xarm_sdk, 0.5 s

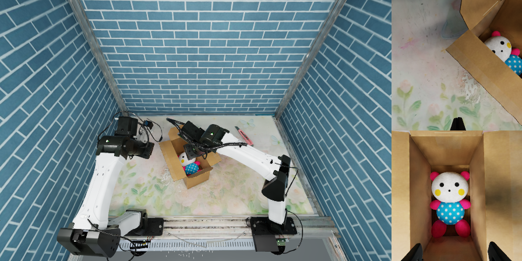R 275 58 244, 43 18 -89, 39 -92 0, 62. L 266 264 274, 50 -18 -85, -34 -94 0, 0. Camera -131 62 880, 64 -1 -77, -1 -100 1
right.set_servo_cartesian([275.0, 57.6, 244.2, 179.7, -27.7, 23.0])
right.set_gripper_position(561)
left.set_servo_cartesian([265.6, 264.3, 273.7, 179.7, -31.9, -19.5])
left.set_gripper_position(0)

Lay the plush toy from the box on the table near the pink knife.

right.set_servo_cartesian([270.3, 60.7, 241.2, 179.4, -27.1, 24.6])
right.set_gripper_position(566)
left.set_servo_cartesian([263.7, 271.4, 268.5, 180.0, -30.8, -17.7])
